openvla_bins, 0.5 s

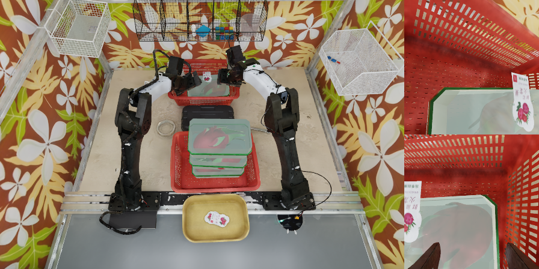R 111 -262 1047, -25 -2 97, 97 7 25, 67. L -49 -245 1057, 44 -12 89, 83 -32 -45, 92. Camera 887, -1 -49 -87

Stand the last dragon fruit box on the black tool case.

123 130 129 129 128 128 183 129 130 130 128 128 127 251
